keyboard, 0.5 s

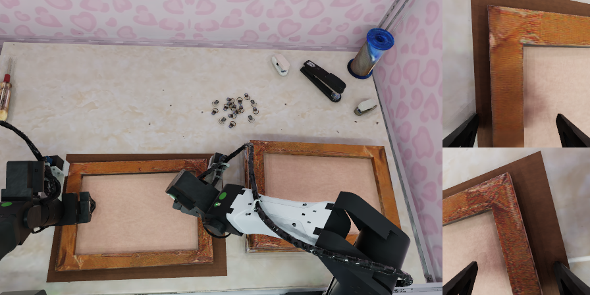R 25 834 265, -12 89 44, 96 22 -19, 89. L -271 835 235, 19 92 35, 97 -22 5, 89. Camera 863, 8 90 43, 100 -9 0

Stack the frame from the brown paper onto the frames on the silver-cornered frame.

R> a31 r19 s1 i2 q2 j8 L> d25 r9 s4 e2 l9
